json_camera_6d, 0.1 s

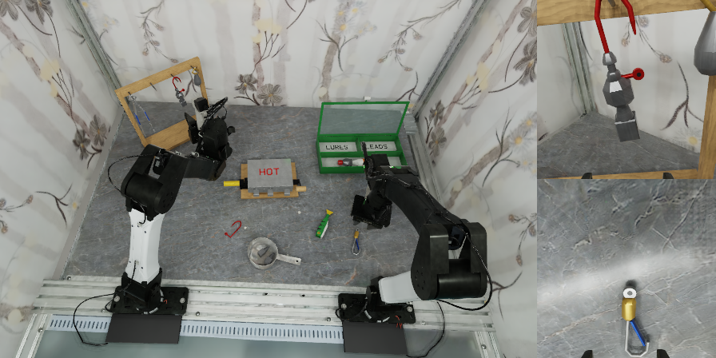R 275 131 901, -4 55 84, 95 29 -14, 35. L -240 -206 978, -58 -70 42, 81 -43 39, 39. Camera 903, 1 -53 -85
{"right": {"position": [0.275, 0.131, 0.901], "rotation": [0.321, -0.786, 0.529, 0.946, 0.292, -0.140], "gripper": 0.035}, "left": {"position": [-0.240, -0.206, 0.978], "rotation": [0.097, -0.567, -0.818, 0.812, -0.430, 0.394], "gripper": 0.039}}

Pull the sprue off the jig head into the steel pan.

{"right": {"position": [0.278, 0.135, 0.897], "rotation": [0.359, -0.787, 0.502, 0.933, 0.313, -0.176], "gripper": 0.036}, "left": {"position": [-0.244, -0.205, 0.982], "rotation": [0.109, -0.577, -0.809, 0.803, -0.428, 0.414], "gripper": 0.039}}
